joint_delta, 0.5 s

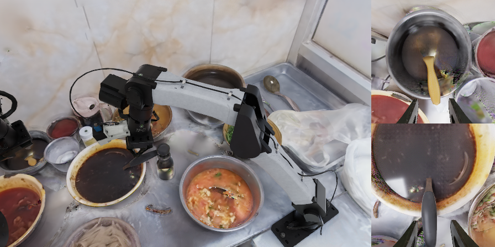R joints 40 136 138 -80 -6 -35, 379 -11 125, 10 20 -97, 97 -26 4, 43. L joints -8 138 138 -70 -2 -16, 540 278 123, 34 -1 -94, 14 -99 7, 40. Camera -74 84 710, 58 -34 -74, -50 -87 0

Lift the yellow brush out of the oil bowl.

R510555540480501506501 L496562513540469460501
